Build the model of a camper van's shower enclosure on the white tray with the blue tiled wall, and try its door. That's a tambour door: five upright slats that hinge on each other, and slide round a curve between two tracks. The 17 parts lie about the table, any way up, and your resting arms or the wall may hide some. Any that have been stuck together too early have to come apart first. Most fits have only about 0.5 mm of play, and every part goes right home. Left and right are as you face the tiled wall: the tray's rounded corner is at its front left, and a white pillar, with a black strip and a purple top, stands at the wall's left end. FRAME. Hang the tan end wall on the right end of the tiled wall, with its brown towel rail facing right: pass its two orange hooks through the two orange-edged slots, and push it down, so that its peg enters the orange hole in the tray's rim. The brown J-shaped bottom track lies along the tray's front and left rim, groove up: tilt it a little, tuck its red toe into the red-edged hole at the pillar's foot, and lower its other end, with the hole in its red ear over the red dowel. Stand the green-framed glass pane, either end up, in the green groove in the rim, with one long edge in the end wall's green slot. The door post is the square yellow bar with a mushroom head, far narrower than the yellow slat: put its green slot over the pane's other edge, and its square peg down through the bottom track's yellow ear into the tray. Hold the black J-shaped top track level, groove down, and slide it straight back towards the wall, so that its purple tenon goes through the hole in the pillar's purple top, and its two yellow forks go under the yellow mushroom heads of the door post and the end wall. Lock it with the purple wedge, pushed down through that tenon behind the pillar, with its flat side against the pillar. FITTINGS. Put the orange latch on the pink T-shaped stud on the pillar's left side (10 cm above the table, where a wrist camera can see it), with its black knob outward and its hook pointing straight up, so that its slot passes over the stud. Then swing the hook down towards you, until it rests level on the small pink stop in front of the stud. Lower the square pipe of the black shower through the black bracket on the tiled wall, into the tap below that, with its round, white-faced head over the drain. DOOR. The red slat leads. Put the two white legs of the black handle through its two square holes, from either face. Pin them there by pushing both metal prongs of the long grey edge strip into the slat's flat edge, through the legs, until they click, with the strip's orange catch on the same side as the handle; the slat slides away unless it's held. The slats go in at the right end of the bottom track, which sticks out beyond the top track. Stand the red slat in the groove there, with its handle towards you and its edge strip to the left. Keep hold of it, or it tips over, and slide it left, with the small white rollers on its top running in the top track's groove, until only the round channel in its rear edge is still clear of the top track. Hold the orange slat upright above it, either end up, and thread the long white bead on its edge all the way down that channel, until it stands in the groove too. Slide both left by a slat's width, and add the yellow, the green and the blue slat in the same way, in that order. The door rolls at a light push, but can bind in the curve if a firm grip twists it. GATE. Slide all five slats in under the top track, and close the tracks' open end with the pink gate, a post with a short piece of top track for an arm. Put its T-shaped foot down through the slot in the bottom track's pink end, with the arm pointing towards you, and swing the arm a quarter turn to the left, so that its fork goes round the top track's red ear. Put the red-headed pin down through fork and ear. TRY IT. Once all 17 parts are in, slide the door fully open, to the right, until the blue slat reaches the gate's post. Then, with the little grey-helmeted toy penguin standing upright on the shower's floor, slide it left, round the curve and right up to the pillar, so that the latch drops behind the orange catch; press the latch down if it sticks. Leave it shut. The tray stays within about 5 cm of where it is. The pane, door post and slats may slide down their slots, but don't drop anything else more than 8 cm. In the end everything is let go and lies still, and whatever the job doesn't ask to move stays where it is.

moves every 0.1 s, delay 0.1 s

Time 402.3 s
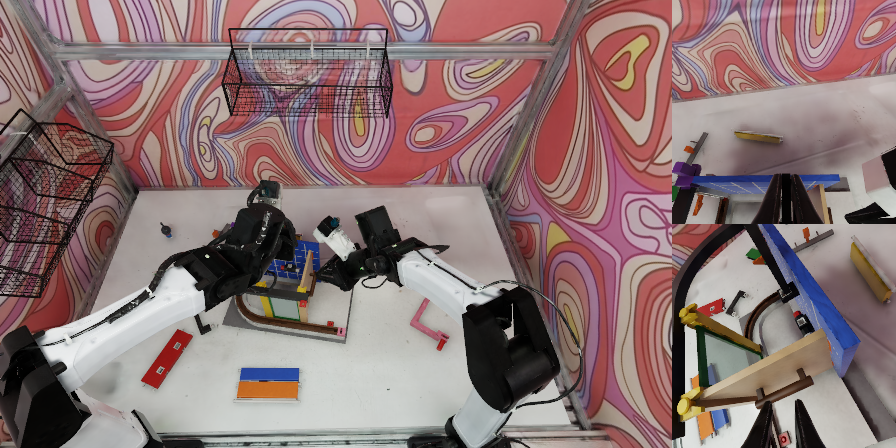C551 R493679359425562523552535578014 L470650371514547587599503483006

L496501501498499503495
L495501500498499502495
L495501500498498502495
L495501500498498502495
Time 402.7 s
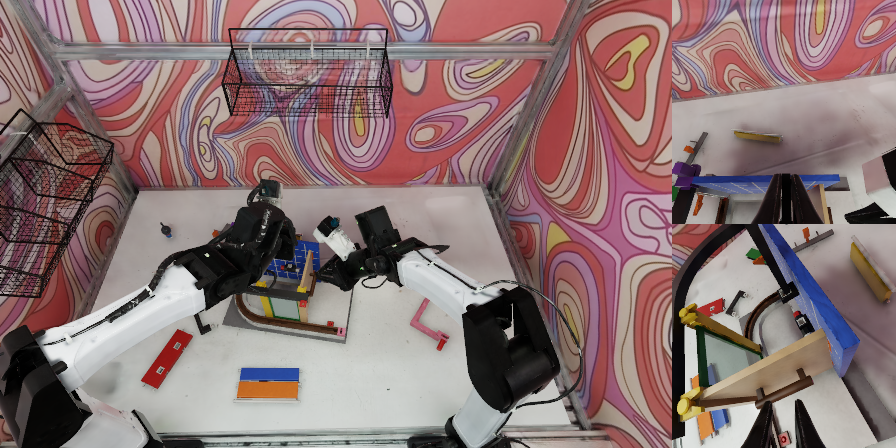C551 R493679359425562523552535578014 L470650371514548587599502483006

L495501500498498502495
L495501500498499503495
L496501500498499503495
L497499499
L497499499
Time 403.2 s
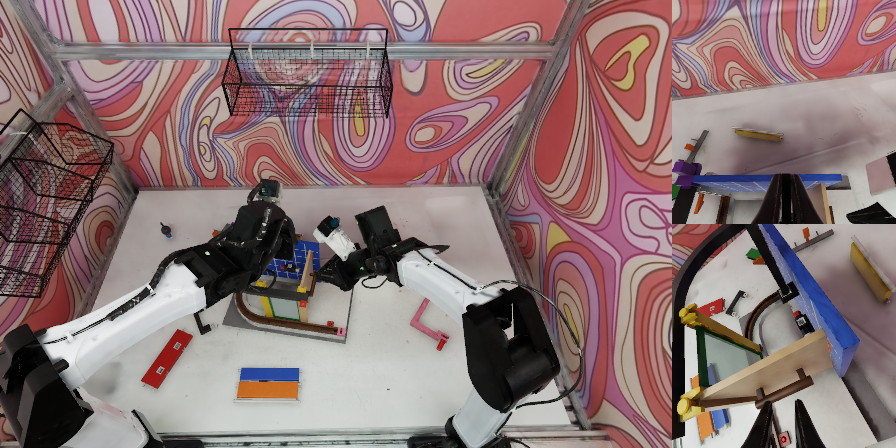C551 R493679359425562523552535578014 L470650371513549586599503484006

L497499499
L497499499
L497499499
L497499499
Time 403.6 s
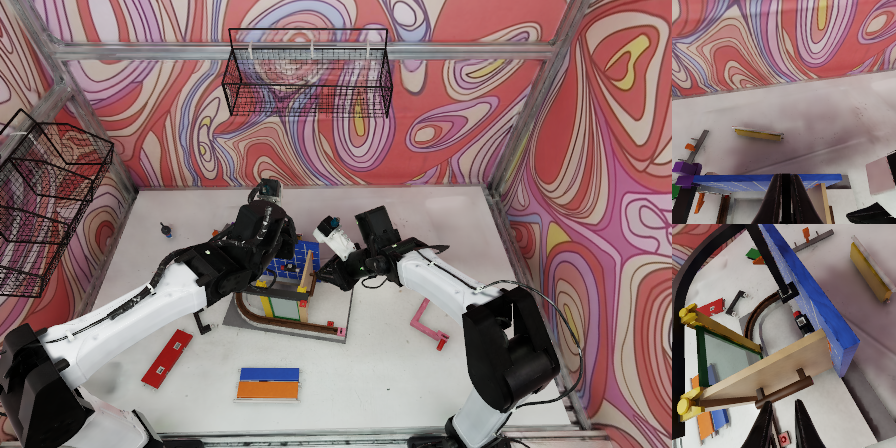C551 R493679359425562523552535578014 L470650371513550586599503483006

L497499499
L497499499
L497499499
L499501498
L500503498
L501505498502499501495
L502507498
L502510498
L501513498
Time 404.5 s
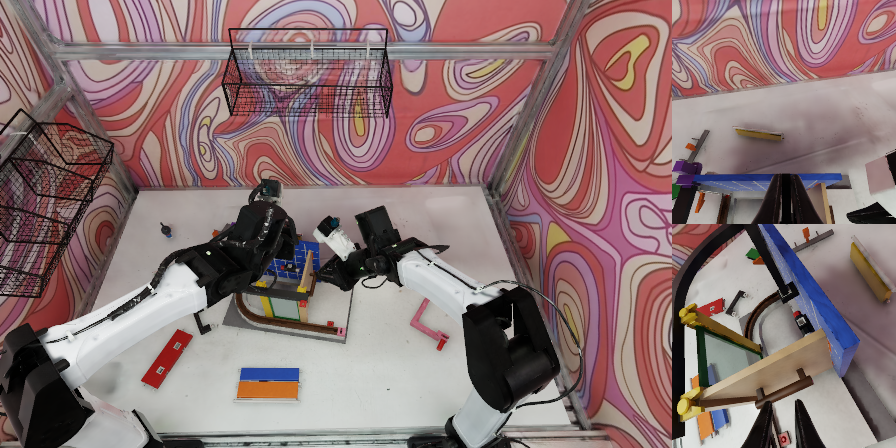C551 R493679359425562523552535578014 L470651371512549586599504484006

L501511498
L502511499
L502511499
L502511499
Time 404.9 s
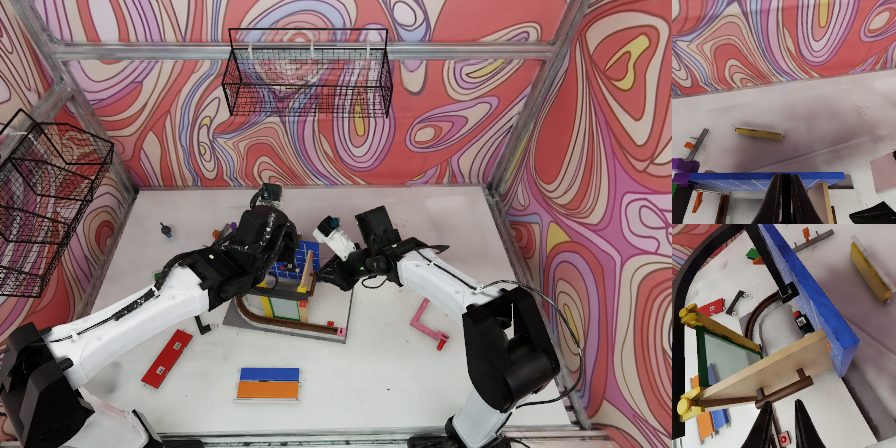C551 R493679359425562523552535578014 L470653371512549586599504484006

L502509499
L502507499
L502506499
L502506499
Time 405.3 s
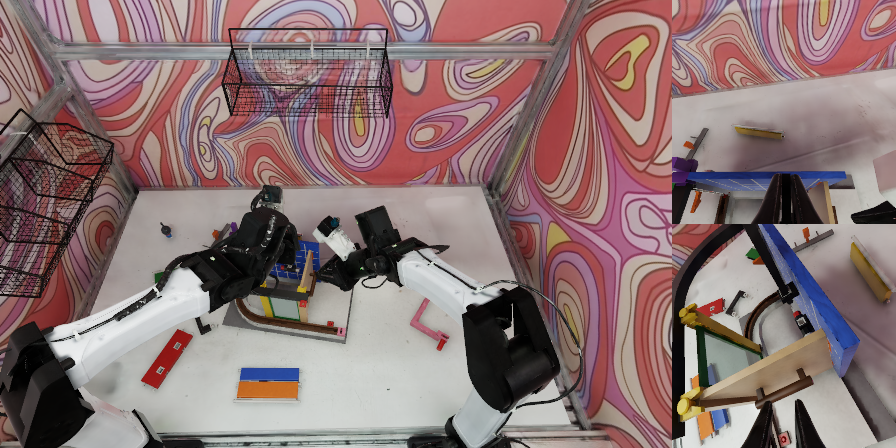C551 R493679359425562523552535578014 L470654371512549586599504484006

L502505499
L501502499
hold
hold
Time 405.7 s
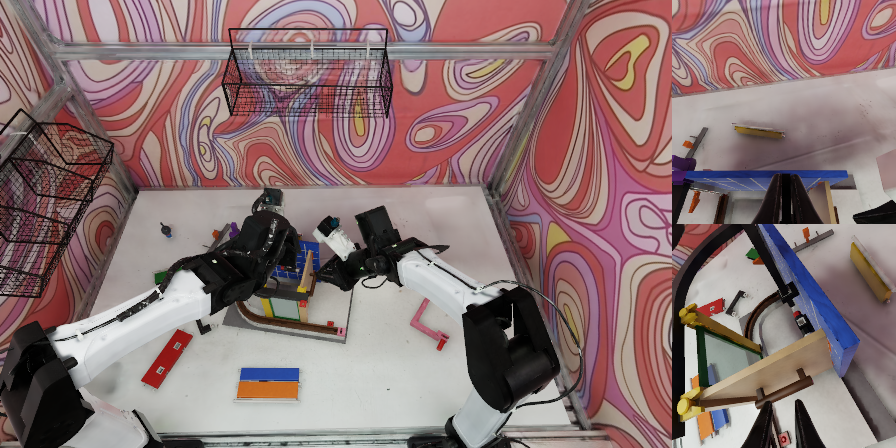C551 R493679359425562523552535578014 L470655371511549587599505485006

hold
L501505500
L500511500
L500514501
L499513502
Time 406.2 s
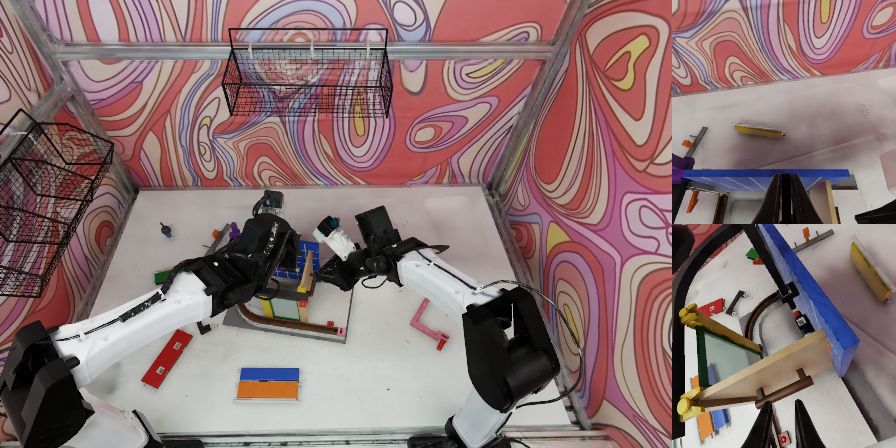C551 R493679359425562523552535578014 L470658371511548587599505485006

L498511502
L498508502
L498509503
L498510503
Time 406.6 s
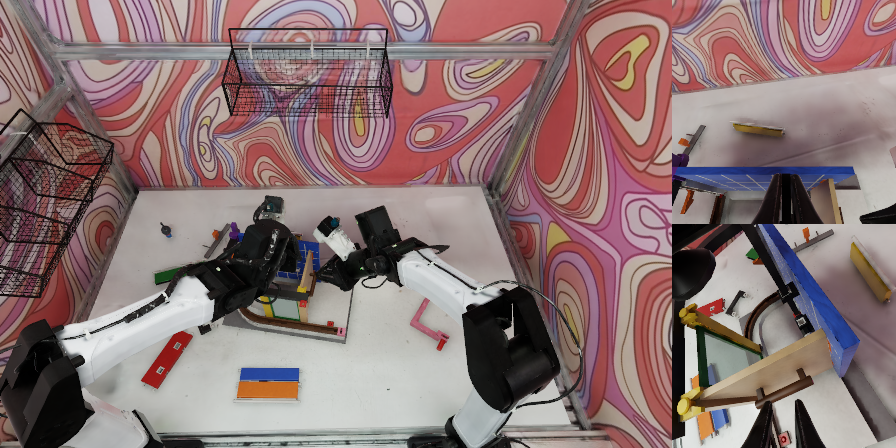C551 R493679359425562523552535578014 L470660370511548587599505485006

L498512503
L498511503
L498508503
L498505503
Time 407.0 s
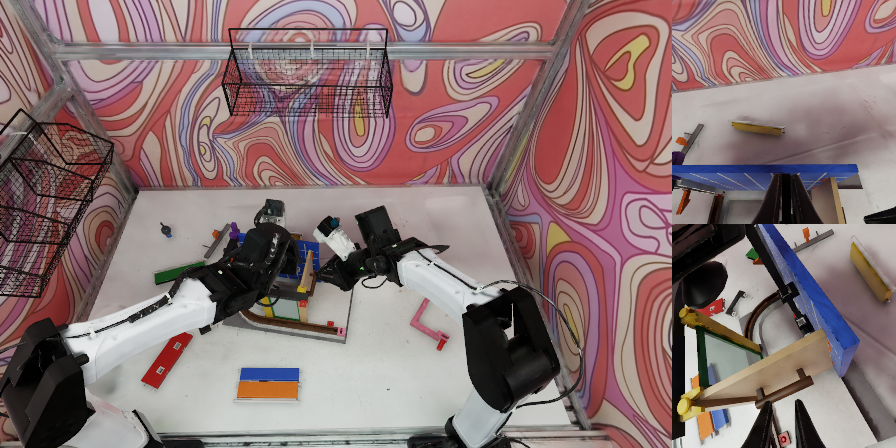C551 R493679359425562523552535578014 L470662370511548587599505485006

L498504503
L498503503
L498503502
L498501502
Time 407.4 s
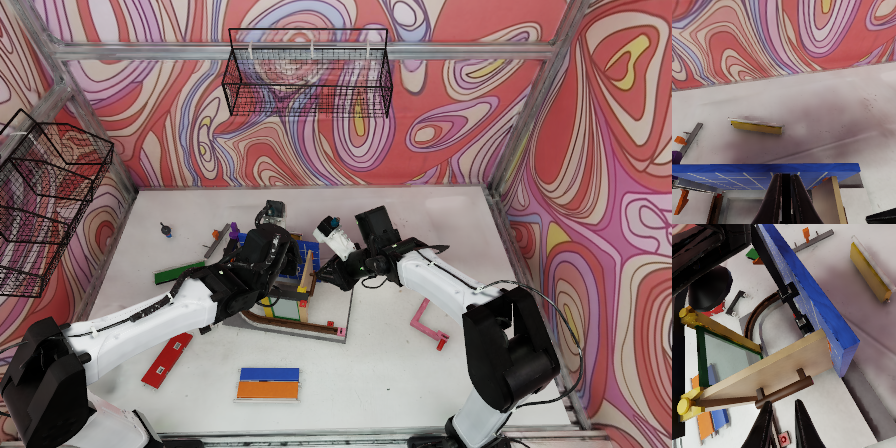C551 R493679359425562523552535578014 L470663371512548587599505484006

L498500502
L498499502
L499499501
L499498501
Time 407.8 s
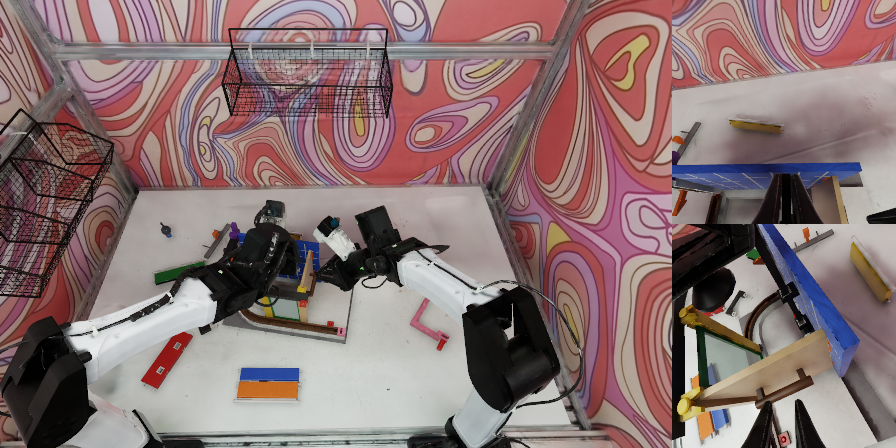C551 R493679359425562523552535578014 L470664371512549586599504483006

L499499501
L499499501
L499498501
L499498501
L499498501
L500501500
L501504500
L501504500
L501506500
L501507499
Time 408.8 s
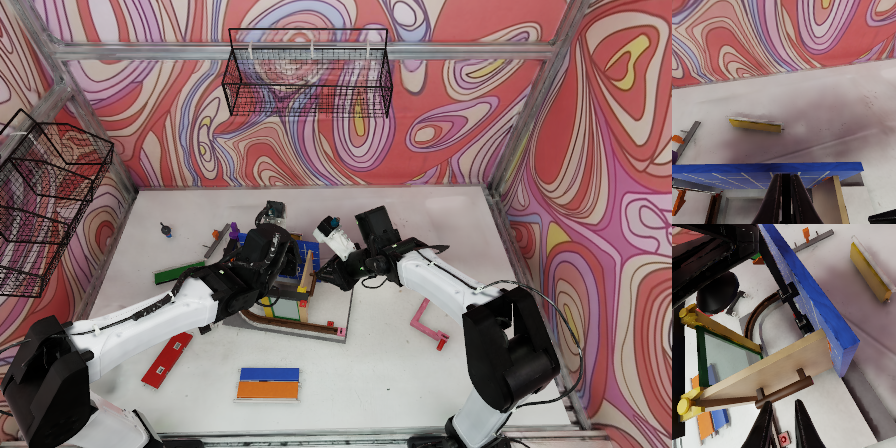C551 R493679359425562523552535578014 L470665371512549586599504483006

L501508500
L501510500
L501509500
L502506500
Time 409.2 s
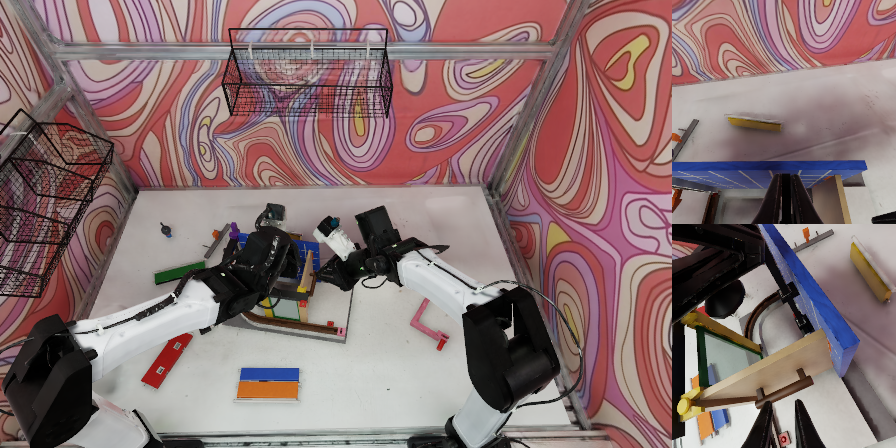C551 R493679359425562523552535578014 L470667371512549586599504484006

L501503499
L501502499
L501502499
L502502499
L501502500
L501502500
L501502499
L501502500
L501502500
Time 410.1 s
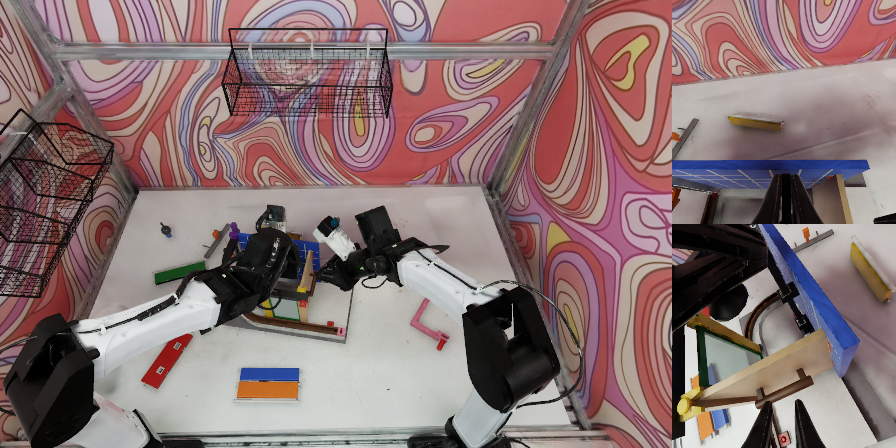C551 R493679359425562523552535578014 L470667371511549587599504485006

L501502500
L501502500
L501501500500500500514
L500500500500500500508
L501500500500500500505
L505497498
L504498498
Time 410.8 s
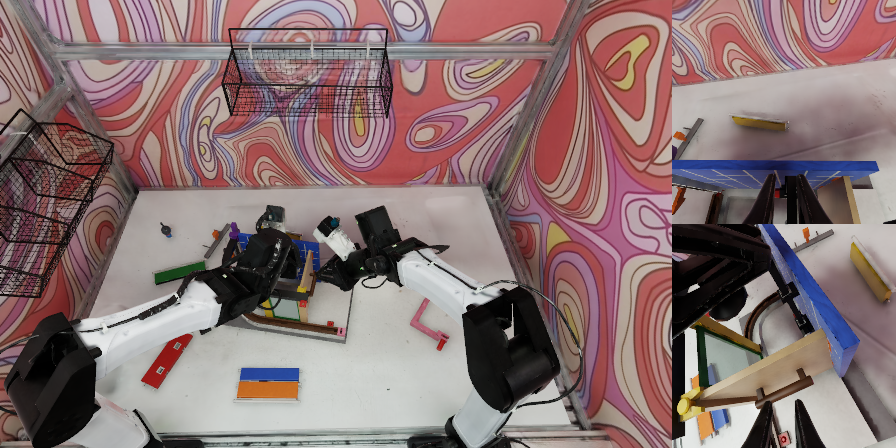C551 R493679359425562523552535578014 L469668371510549587599506486013

L504498498
L504497499
L504498499
L504498498
L504498499
L504498499
L503498499
L503498499
L503498499
L503498499
R511498499497504497500 L502493490
R521496498494508495500 L501489481
R535493497490513493500 L493480474497505497506
R544491497488516491500 L483471471496507495506
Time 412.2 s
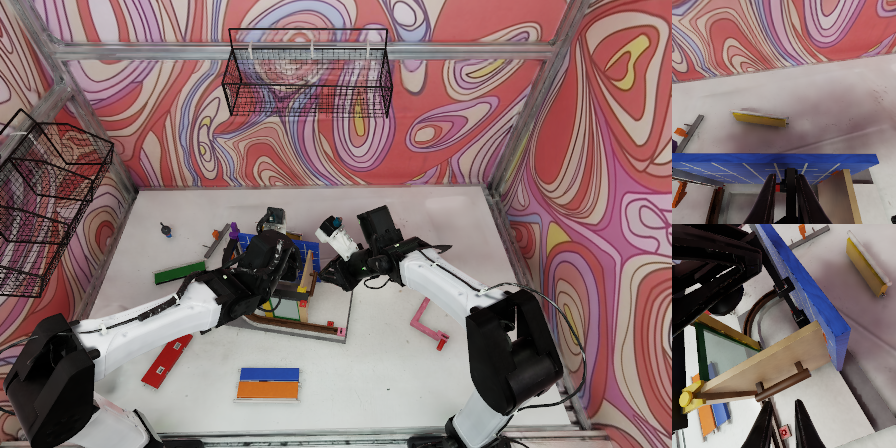C551 R497678359428565525557536574014 L469667368509551585599507485015

R535493497489513492500 L486474477497508494500
R535493495489513492500 L484482482495512496510
R538494493488515491500 L482494485492517499510
R534495494490513492500 L488500487492517500505
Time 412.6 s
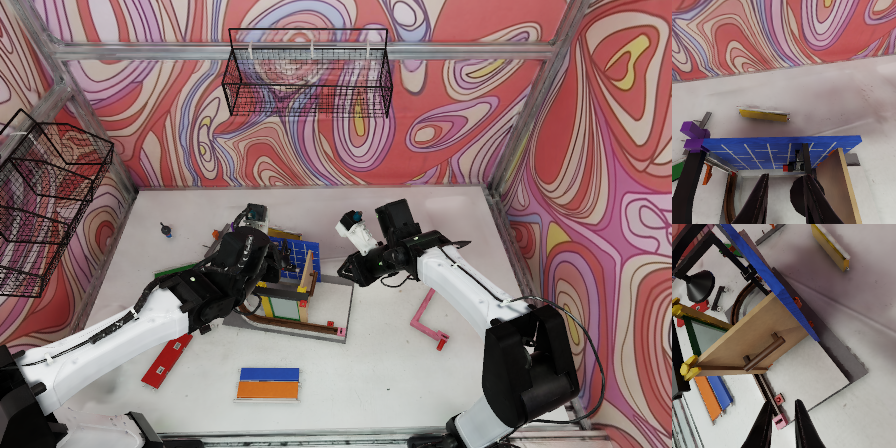C551 R509675358438573528571537560014 L460660363516556582598503479028

R537492493490514491500 L488500484493521501509
R539491492490515491500 L489501481493524502509
R534493492490513492500 L490501483494522502505
R538492491491515491500 L488501481495523501511
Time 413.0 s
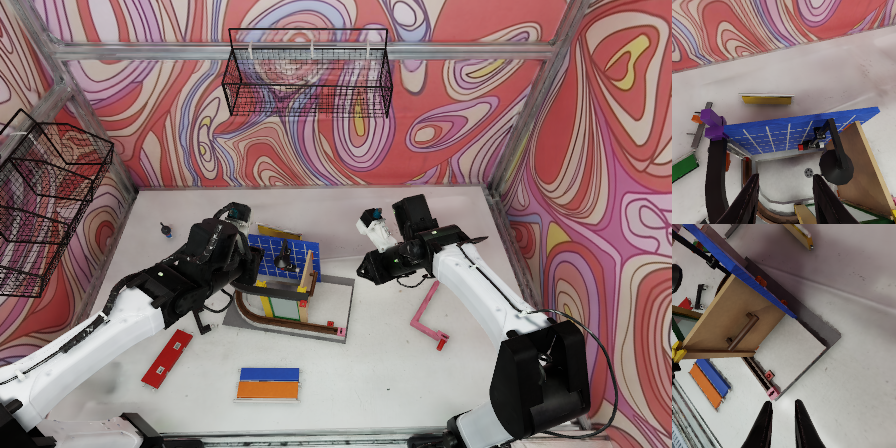C551 R519672357446579531580536548014 L452661361523563575595503468037

R540491489490516491500 L486503478495526501511
R536493490491514492500 L488503480496524500506
R537491490492514492500 L485503477498525500514
R536491488492514491500 L485504475498527499514
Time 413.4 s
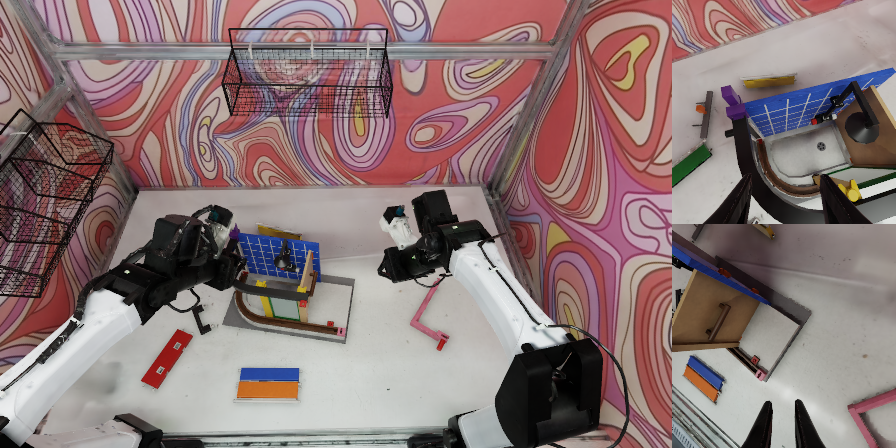C551 R528669355456584532588533534014 L444663358531569565589503455054

R536492488492514491500 L482505475499526498508
R537490487493515491500 L485509476501526497514
R538490486493515491500 L489516476502528497514
R538490486493515491500 L491520477502528497507
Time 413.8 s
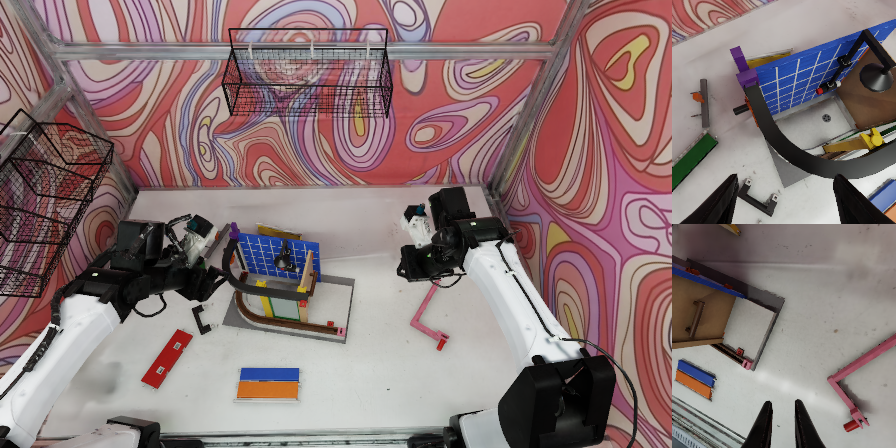C551 R540665352469589534595527517014 L431670352541573555580500440074

R538490486493515491500 L496524482504528496511
R538490485493516491500 L503529488506528494511
R538490484493516491500 L506534491505528493506
R527493487494511493500 L506534494508526491500
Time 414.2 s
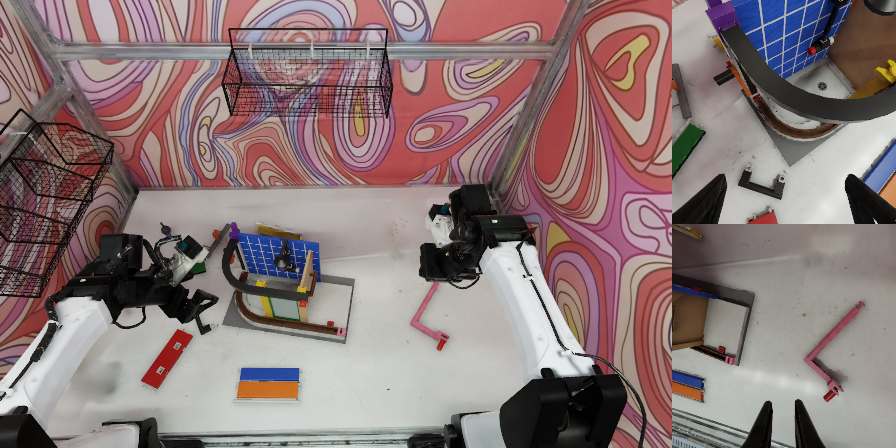C551 R550662350481592534598520502014 L426683348551575542568495426085

R516496490495506495500 L506529499513525490500
R507500493496503497500 L506528500515523489500
R504500495497502498500 L502526501518521488500
R504499497 L498524502519518488500
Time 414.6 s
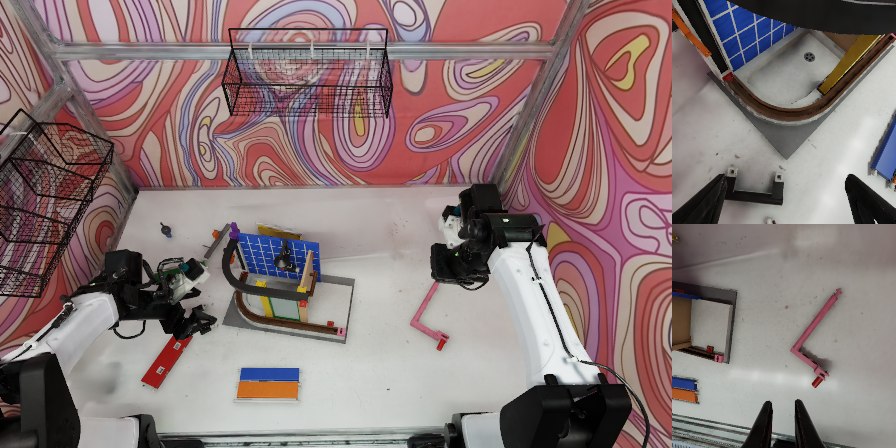C551 R552662348484593533598517498014 L424698346562570534555492417085

R503499497 L496521502520515488500
R502499498 L500509504518512490500
R502500499 L497500506517508492500
L494494507515505493500
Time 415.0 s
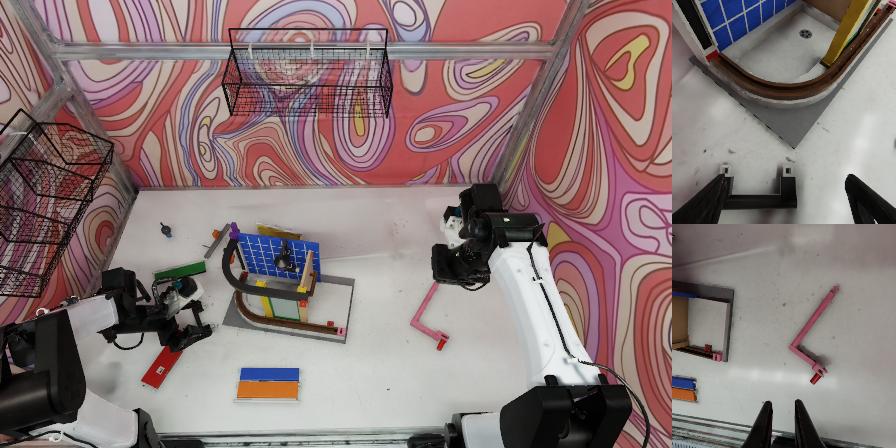C551 R552661347485594532599516497014 L420705345567565536549498413085

L492495506512503493500
L494496504509502493500
L496494504508502493500
L498492505508502493500
